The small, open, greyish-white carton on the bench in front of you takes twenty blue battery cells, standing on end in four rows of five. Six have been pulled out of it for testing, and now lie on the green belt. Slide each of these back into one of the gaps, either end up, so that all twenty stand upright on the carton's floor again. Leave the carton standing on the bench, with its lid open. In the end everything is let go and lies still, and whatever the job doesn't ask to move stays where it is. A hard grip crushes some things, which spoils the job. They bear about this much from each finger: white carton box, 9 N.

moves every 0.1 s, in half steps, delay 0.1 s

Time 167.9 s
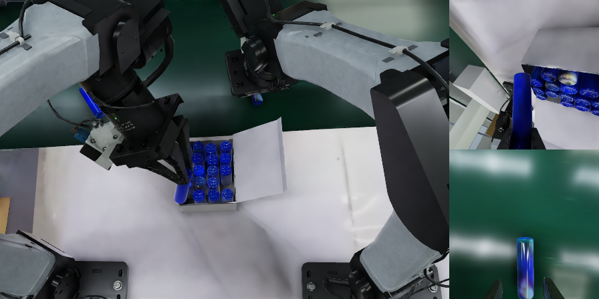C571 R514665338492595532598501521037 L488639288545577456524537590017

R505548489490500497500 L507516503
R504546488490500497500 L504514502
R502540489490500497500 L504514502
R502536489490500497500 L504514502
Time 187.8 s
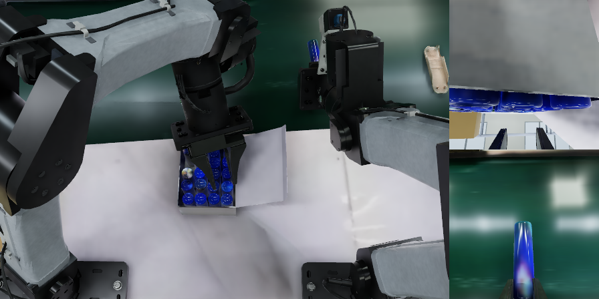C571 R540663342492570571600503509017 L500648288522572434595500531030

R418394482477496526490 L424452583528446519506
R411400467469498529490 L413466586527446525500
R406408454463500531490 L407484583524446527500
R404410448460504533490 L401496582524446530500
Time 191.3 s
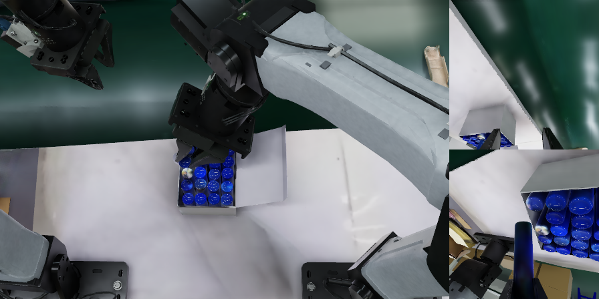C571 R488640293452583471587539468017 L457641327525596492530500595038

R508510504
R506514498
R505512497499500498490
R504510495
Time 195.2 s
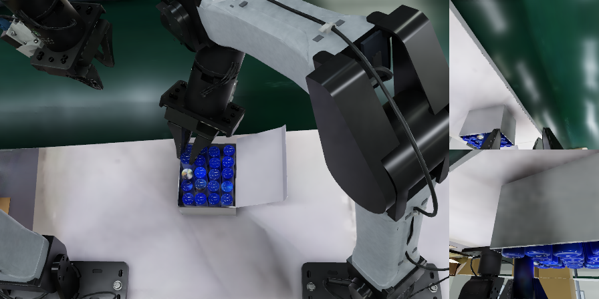C571 R488650296469578446590505456017 L457641327525596492530500595039

R493510507491504494490
R495506506492504496490
R496504505495504496514
R496504505495504496513
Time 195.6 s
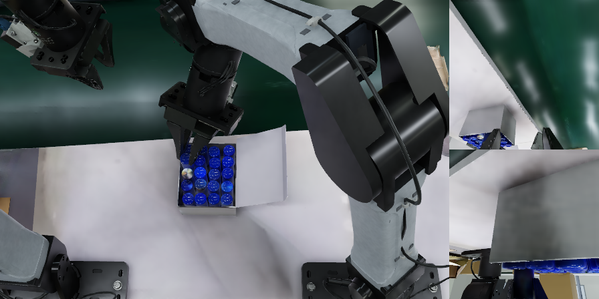C571 R488652297470577444590503456018 L457641327525596492530500595039

R496504505495504496510
R496504505495504496500
R496504505496504498500
R498502504
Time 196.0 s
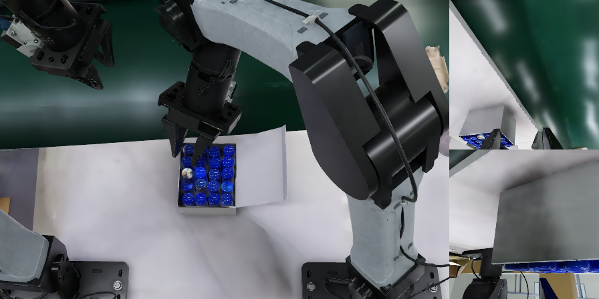C571 R487652297470577443590502455029 L457641327525596492530500595039

R507478503507502493508
R513456501516502488508
R523442501536500482500
R532430504554498476500
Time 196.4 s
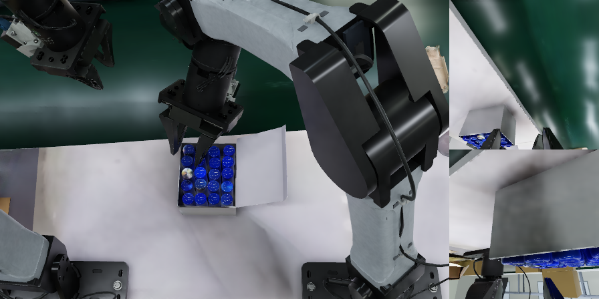C571 R488650297472578444588498453037 L457641327525596492530500595039

R540426501558498474500
R550434501552500473500
R549454507543502474500
R543466509537500479500
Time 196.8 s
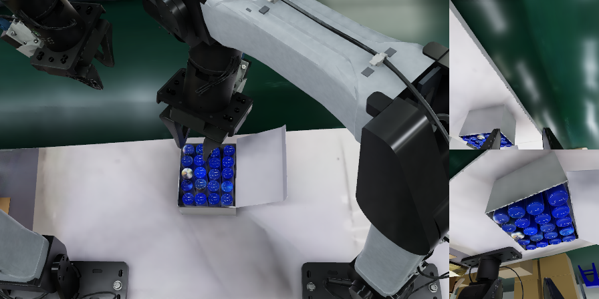C571 R493638296480591463589501454037 L457641327525596492530500595039

R529478509527500486500
R520486508520498491500
R513490505515498494500
R510490503512496496500
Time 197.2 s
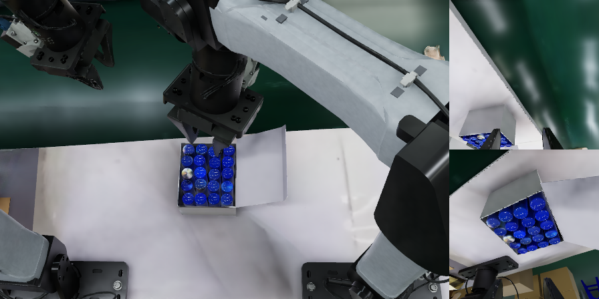C571 R496636297486595472588499453037 L457641327525596492530500595039

R508488501510496498500
R507488500510496498500
R506490501509498499500
R506492501507498500500
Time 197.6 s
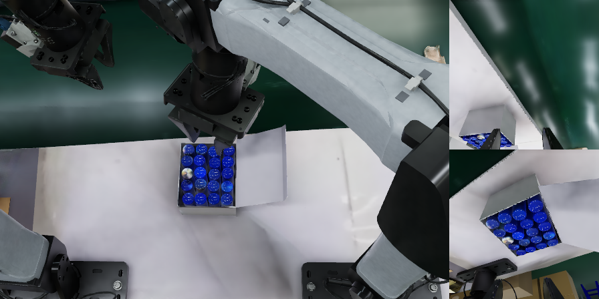C571 R497636297487596474589499454037 L457641327525596492530500595039

hold
hold
hold
R499504498
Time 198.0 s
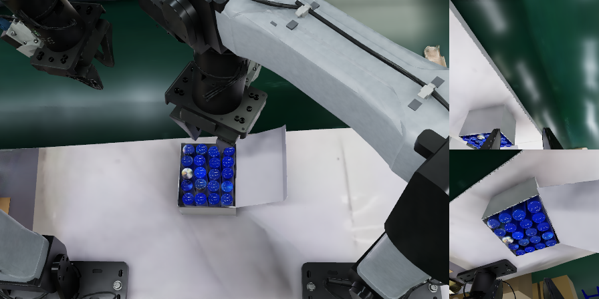C571 R497634297488597477589500454037 L457641327525596492530500595039

R499504498
hold
hold
hold
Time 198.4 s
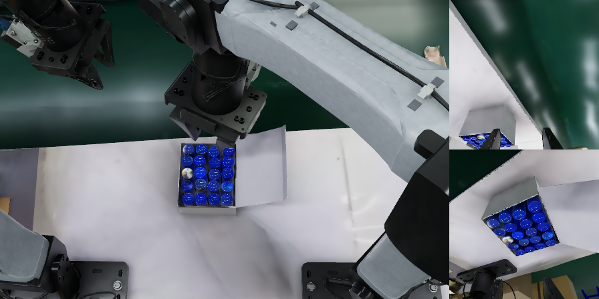C571 R497635297488597477589500454037 L457641327525596492530500595039

hold
hold
R500502497
hold
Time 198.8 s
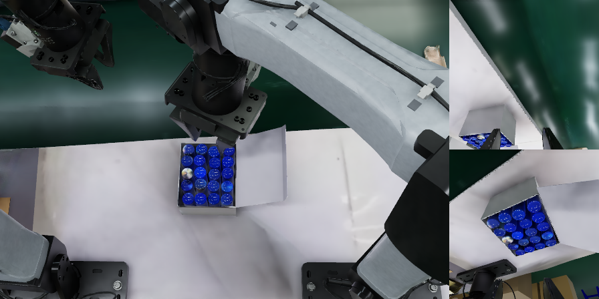C571 R497635297488597477589500454037 L457641327525596492530500595039

hold
hold
hold
hold
